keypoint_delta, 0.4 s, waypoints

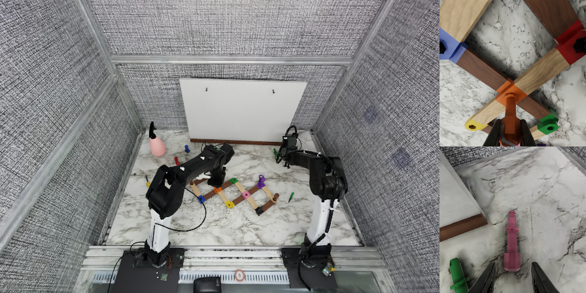R 402 847 657, 32 68 66, 90 -1 -43, 39. L -7 810 425, 6 100 -2, 23 0 97, 20. Camera 886, 0 77 64, 100 0 0

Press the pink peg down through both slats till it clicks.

R502515505503498500495498505 L500500500498500491502500508
